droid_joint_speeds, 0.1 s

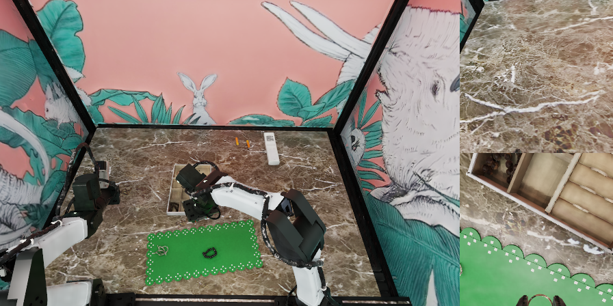R joints 52 113 86 -48 -5 26, 261 43 86, 9 28 -96, 45 -87 -21, 18. L joints 1 73 27 13 -6 4, 358 351 118, 82 17 -55, 13 -99 -12, 24. Camera -111 -60 884, 63 -1 -78, 1 -100 2

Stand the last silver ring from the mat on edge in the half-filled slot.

[-0.34, 0.92, 1.52, -1.10, -0.25, 0.21, 0.85, 0.00, 0.00, 0.00, 0.00, 0.00, 0.00, 0.74]
